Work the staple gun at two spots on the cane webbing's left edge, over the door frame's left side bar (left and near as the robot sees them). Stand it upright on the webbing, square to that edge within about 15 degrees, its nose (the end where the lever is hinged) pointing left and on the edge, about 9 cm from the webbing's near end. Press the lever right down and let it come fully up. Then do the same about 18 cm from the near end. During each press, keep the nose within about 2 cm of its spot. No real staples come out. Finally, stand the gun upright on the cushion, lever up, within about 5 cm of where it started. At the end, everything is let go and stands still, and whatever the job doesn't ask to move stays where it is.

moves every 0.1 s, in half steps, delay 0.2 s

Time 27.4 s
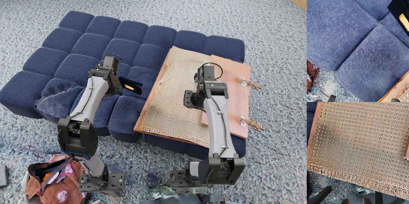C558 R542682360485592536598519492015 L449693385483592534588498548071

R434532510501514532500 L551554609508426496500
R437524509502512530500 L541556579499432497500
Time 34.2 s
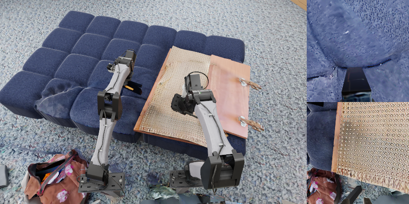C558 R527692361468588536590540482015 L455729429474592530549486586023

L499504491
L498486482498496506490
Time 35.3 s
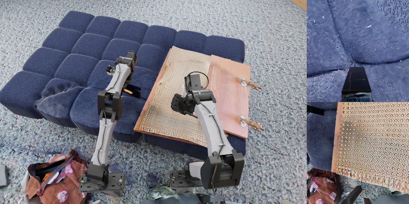C558 R527692361468588536590540481015 L454729421469593520546496589022

L495394479511498506490
L496394482512498507490
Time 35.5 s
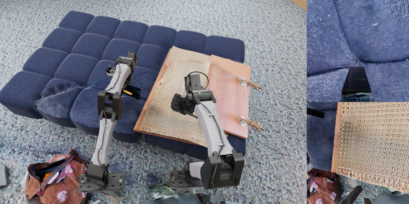C558 R527692361468588536590540481015 L454729420469593518546498589022

L495394483513498505490
L495396483513496505490
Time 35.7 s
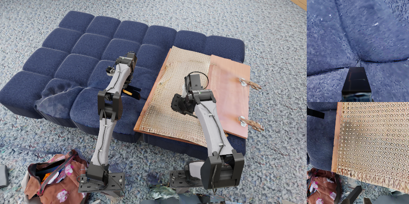C558 R527692361468588536590540481015 L453729420468593518546499589022

L498398489515496506490
L499410497516498504490
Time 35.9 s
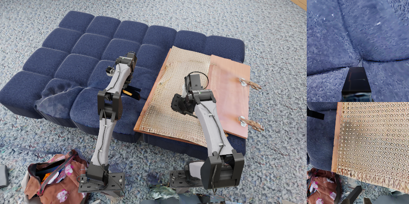C558 R527692361468588536590540481015 L453728419468593517546500589022

L500430504515498501490
L499452508513498500490
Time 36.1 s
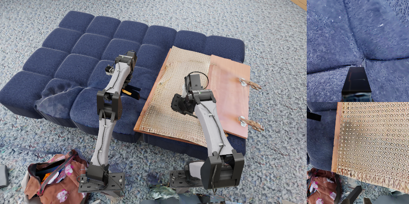C558 R527692361468588536590540481015 L453723417466593517546500589022

L498474510509498499490
L499488508507500498490
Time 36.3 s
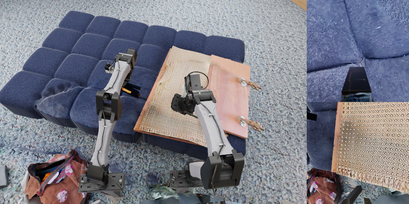C558 R527692361468588536590540481015 L453718417466592519545498589022

L500496506
L500498506
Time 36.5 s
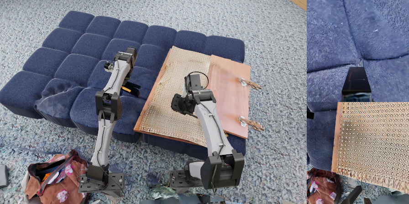C558 R527692361468588536590540481015 L453716417465591521545497589022

L501502509
L502508511
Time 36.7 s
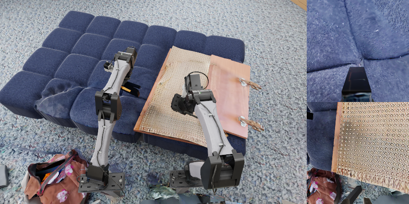C558 R527692361468588536590540481015 L453715416465591521545497589022

L501512509
L502512507
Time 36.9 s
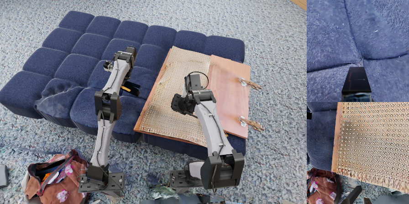C558 R527692361468588536590540481015 L453714416465591522545496589022

L500510504
hold
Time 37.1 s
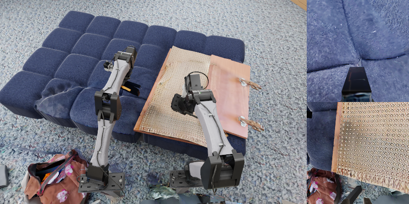C558 R527692361468588536590540481015 L453715417466591522545495589022

hold
hold
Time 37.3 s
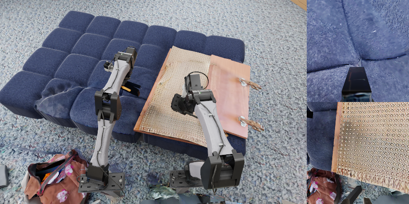C558 R527692361468588536590540481015 L453715417466591522545495589022

hold
R499502502496508505500 L514500486496498499490
R497504503491516507500 L530496471
R494508504480536518500 L563488434492494497490
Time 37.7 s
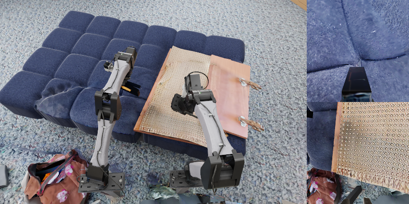C558 R527692361468588536590540481015 L453715417466591523545495589022

R491512507473554526500 L595480399489492496490
R488514510466568534500 L623472375490490492490
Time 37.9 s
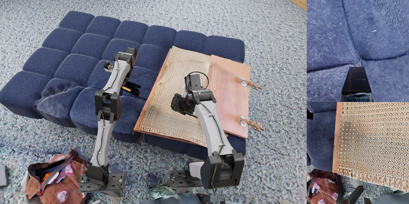C558 R527692361468588535588541477015 L454716416465591521544496590022

R485512512461576541500 L631472361491486490490
R482512513460582545500 L621496351486480486490
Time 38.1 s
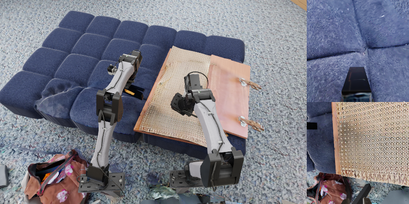C558 R527693361468589534582543463015 L461715410466592519544498590022

R478510513461584547500 L607520350484476486490
R478510513461584547500 L585546363483476489490
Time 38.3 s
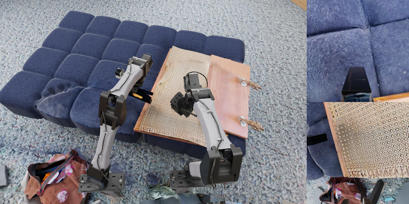C558 R527695362468589531570545445015 L473712400468593520544496590022

R478516513459582547500 L572560382484478492490
R479526511459568540500 L555560416490482492490
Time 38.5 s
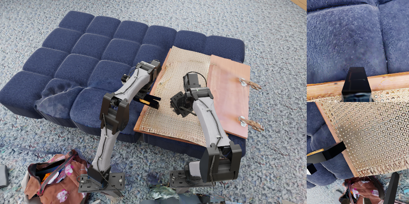C558 R525696363465589531553545428015 L482713390470594516541497591022

R479536511461554535500 L540558438494486493490
R479540509467534526500 L522542459496488494490
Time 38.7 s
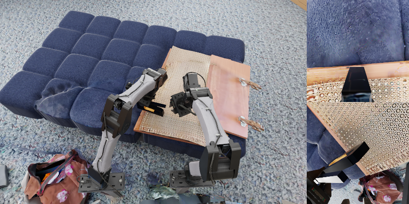C558 R524697364463588530533542416015 L488718381471595512538500592022

R480542508473520522500 L511530470497492497490
R483530505481510516500 L507514475496494499490
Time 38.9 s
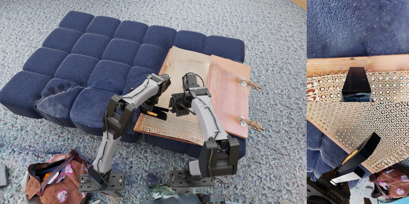C558 R523700365461588527520536409015 L491723378472595511536500593022

R487520501486506514500 L503506474494496500490
R489508500492504510500 L500502472491498501490
